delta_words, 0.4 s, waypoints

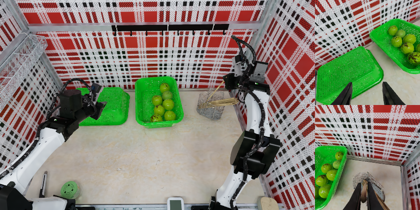R 324 585 653, -26 47 85, 97 14 22, 8. L -266 613 533, 26 45 85, 88 25 -40, 45. Camera 903, -1 77 64, 100 1 0

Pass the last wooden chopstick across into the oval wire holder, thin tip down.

R left 6 down 38 away 19 tipnear 2 ccw 1 tipleft 3 open 21 L down 2 tipaway 0 close 1
